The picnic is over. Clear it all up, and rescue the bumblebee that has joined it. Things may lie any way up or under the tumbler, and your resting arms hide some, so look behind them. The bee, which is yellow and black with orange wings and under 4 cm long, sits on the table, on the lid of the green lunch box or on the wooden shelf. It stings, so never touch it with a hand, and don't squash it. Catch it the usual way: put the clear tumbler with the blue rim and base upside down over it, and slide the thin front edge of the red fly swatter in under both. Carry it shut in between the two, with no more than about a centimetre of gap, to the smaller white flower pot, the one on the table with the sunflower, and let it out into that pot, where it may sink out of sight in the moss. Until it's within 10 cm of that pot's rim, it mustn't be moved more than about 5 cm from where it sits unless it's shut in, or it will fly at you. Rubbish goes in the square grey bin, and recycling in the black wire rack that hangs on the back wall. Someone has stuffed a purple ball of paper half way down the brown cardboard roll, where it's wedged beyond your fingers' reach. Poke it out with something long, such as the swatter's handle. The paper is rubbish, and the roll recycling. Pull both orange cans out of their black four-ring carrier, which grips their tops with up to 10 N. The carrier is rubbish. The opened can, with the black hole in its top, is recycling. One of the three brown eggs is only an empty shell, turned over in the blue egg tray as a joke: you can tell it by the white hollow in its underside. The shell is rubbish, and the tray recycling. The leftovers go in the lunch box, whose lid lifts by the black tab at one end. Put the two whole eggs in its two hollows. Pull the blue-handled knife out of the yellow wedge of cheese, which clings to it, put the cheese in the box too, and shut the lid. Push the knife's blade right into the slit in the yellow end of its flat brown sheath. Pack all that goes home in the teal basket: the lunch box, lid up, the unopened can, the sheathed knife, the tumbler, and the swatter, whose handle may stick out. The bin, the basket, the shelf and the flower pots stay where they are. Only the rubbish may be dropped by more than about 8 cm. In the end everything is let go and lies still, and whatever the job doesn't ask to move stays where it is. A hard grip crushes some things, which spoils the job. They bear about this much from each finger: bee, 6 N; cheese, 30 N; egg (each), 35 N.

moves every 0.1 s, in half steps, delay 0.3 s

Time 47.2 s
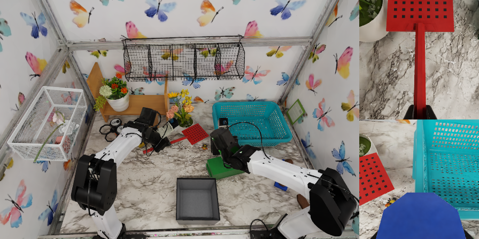C550 R543682382502559580600494502061 L484692382549581531552501415012

R473446518520496517490
R473446518520496517490
R473446518520496517490
R475448517517498516490
R479454515516498514490
R482464514512498510490
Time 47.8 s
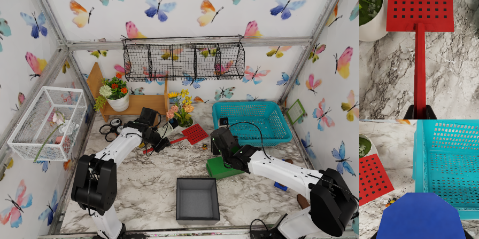C550 R542681382501559581600495502061 L484692382549582531553501415012

R485474510508498507490
R489484506505498504490
R494494501
R496502497
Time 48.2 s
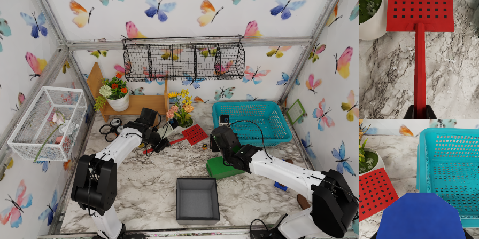C550 R541676384499554584600500502061 L484692382548582531553501415012

R498504496
R498504496
R499504498
R501504497
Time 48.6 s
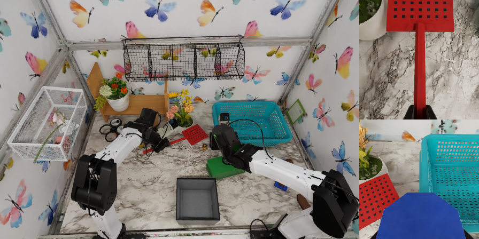C550 R540674385497552585600502502061 L484692382548582531553501415012

R502504499
R502504499
R502504499
R502504499
R502504499
R502504499 L482504478498502501490
R502504499 L461510455496502500490
L449508441
R473506505499502498490 L449488461500510500490
R443508511499504498490 L459476481503520501490
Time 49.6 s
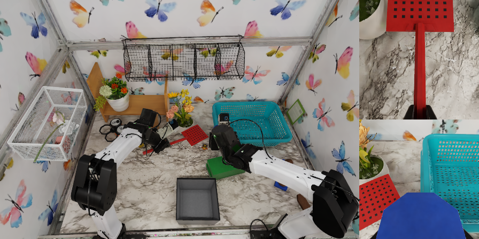C550 R540674385497552585600502503061 L482695379547583529553500415012

R423510517501506497490 L467478492501524502490
R443524529501524502490 L467486515500532509490
R475536535503542505490 L466498535501540515490
R501538542505556509490 L463516542495544521490
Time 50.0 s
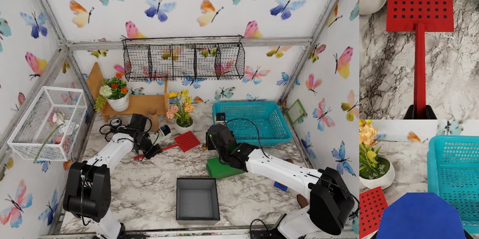C550 R531674386494552585600502505061 L473694375546584528550502413012

R512538541508562512490 L460526532490546523490
R512532541512562514490 L457526522486548525490
R512528541513562516490 L457524518486548525490
R525550532509550509490 L466518500487536518490
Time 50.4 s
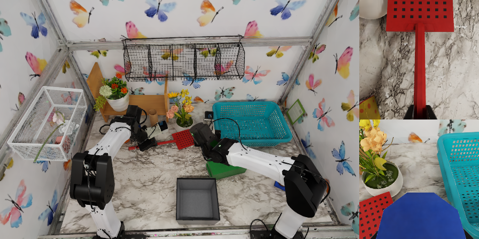C550 R525678392508551585599506488061 L468694385543587522534507406012

R538568521504538500490 L477514482486522512490
R545572508501528493490 L487508471488512506490
R540576504497518490490 L493504479488508504490
R536576504496512488490 L494502485492504502490
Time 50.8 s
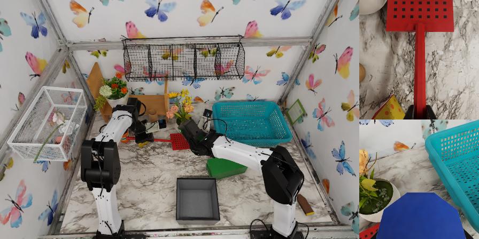C550 R524681397521549585594515469061 L464697390538591515517509402012

R530568502499510489490 L496502488491502500490
R525564505500508491490 L495504491493502499490
R522558504500508491490 L497504495
R522554504498508492490 L498504496
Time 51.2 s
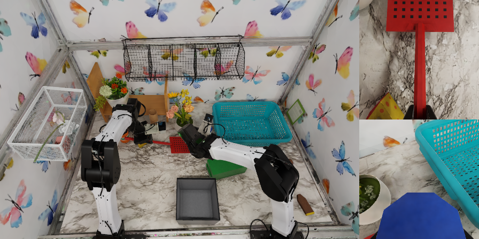C550 R527688397525550583592514464061 L463697388537592511513507401012

R524552503498508492490
R525550501497506490490
R522542500498506492490 L505500497499498498490
R519534502499508494490 L511504494496498497490
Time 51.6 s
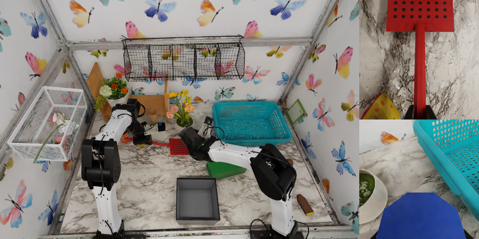C550 R527693398525549583592515464061 L463698387537593508512504401012

R517528502499508494490 L513504491495498496490
R518528500498508492490 L513504491495498496490
R518528500498506492490 L512504492
R519528502496508493490 L512504492
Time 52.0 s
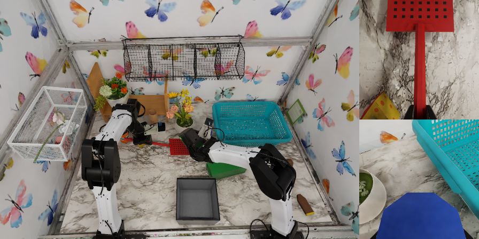C550 R527694398525549584592516464061 L463697387537593508512504401012

R521528501496508493490 L512504492
R521530501496508493490 L512504492
R519528502498508492490 L512504492
R518526500498506492490 L510506493
R516516501499506494490 L505506493
R513506500 L504504495
R510504497 L504500498
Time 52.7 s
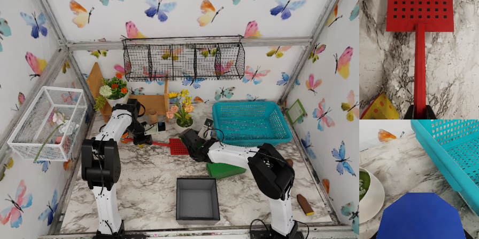C550 R528696398526549583592515463061 L463697387538592508513503401012

R505504497
R503506496
R501504497
hold
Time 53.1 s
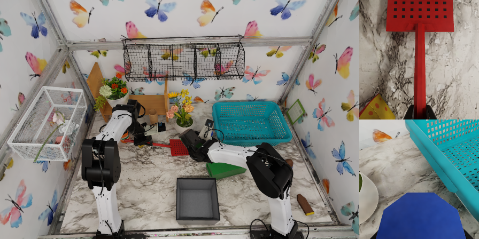C550 R529697398529548583591513461061 L463698386538592506514501401012

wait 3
R503518501496496497490
R507534501494496497490
R504542503495494498490 L512518496499500503490
R498538505496494500490 L525538492497500504490
R492530506497492504490 L536540495
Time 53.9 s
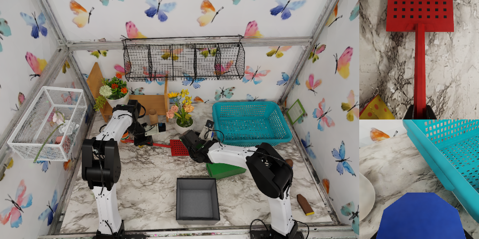C550 R531699397530549582591511460061 L464698386538592506514501401012

R486524507499492507490 L539528507
R486516507501492506490 L536518517504496503490
R486508507501494506490 L535520520502496504490
R487508505498494505490 L536524517500496504490
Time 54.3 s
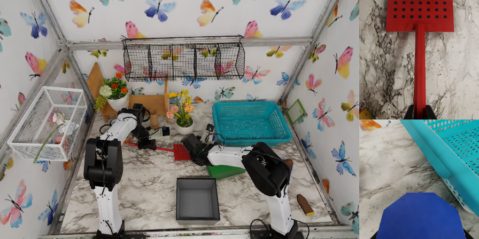C550 R532705397531550581591508460061 L469703383538592503512498401012

R488508504497494504490 L537522519501496506490
R490508503497494504490 L538516521501494506490
R490508503497494504490 L537512524504494507490
R489508501496494502490 L537508528504494507490
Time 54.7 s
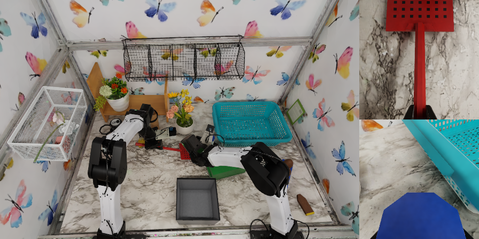C550 R532706397530549582591510460061 L476704385540592505511500401012

R491508500496496502490 L538504530505494506490
R493508499496496502490 L538506530505494506490
R495508498496496500490 L536508526505494504490
R493508495496496500490 L533508524505496504490
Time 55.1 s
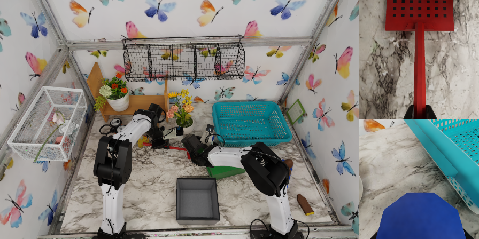C550 R532705398529549582592511461061 L484705386540592505511500401012

R492508493495496498490 L532510522505498504490
R492510493495496498490 L531510520
R492510493493496499490 L532510519
R490510494493494499490 L535512520
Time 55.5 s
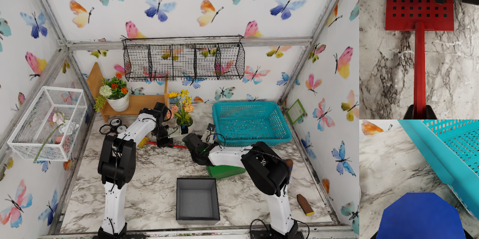C550 R533705399530548582591512460061 L488705388538592506513501401012

R490510494494494501490 L534514518
R490504494496498502490 L528516515503500501490
R493498495499500503490 L522518511
R493496495 L520520512502502499490
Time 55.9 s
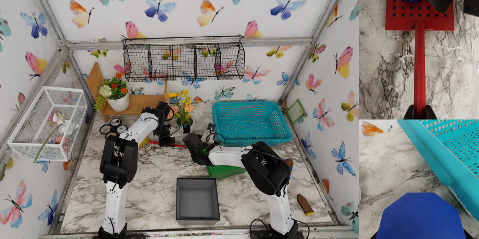C550 R533705399530548583591512460061 L490704388537593506514501401012

R494498497 L519520510
R494498497 L519520510
R494498497 L520520512
R494498497 L520520512
